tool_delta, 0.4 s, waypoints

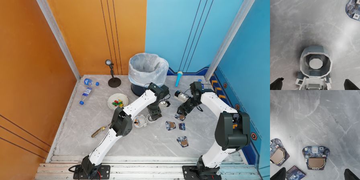R 310 795 481, -25 95 21, 71 3 70, 84. L 106 810 455, 0 100 0, 31 0 -95, 88. Camera 882, -1 77 63, 100 1 0

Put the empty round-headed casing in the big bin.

R504506490496501499499 L505497506501503500501
